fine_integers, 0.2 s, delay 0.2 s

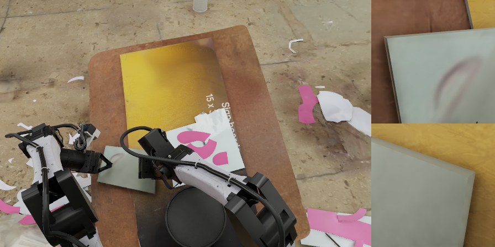R 401 159 220, 33 37 -87, 9 -93 -36, 59. L 435 313 217, 21 -57 -79, -34 -80 49, 56. Camera 21 76 1038, 56 -4 -83, -8 -100 0
40115,15879,22048,-27198,-366,-4821,5889,43488,31329,21701,25073,-3667,4142,5561

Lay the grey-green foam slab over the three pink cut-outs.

40147,16058,22503,-27076,-433,-4888,5874,42858,31389,20701,25111,-3600,3951,5480
